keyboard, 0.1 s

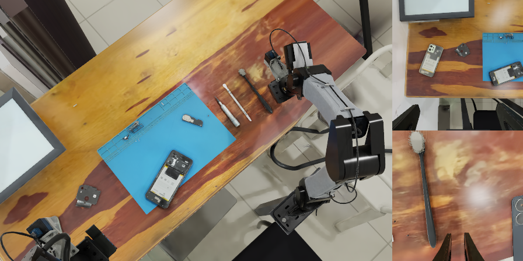R 256 1035 408, -10 96 25, 87 -4 49, 17. L -244 764 -45, -33 87 36, 75 1 66, 92. Camera 1090, 0 97 26, 100 0 0

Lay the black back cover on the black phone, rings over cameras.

R> d26 f2 w9 k3 l2
